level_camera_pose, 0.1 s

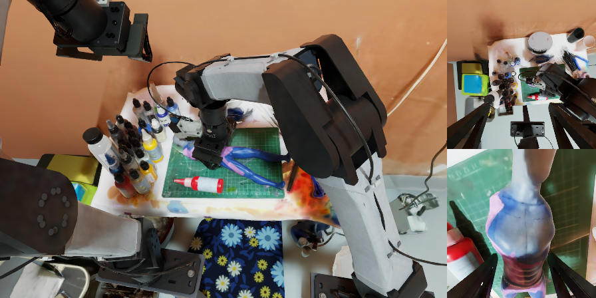R -64 539 379, -7 100 2, 34 1 94, 78. L -195 250 392, 8 89 45, 99 -1 -16, 92. Camera 569, -7 81 59, 100 9 0
R484635345493600502534501594078 L451562348508589545599499484092

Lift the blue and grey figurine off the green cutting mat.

R484635345493600502534500594073
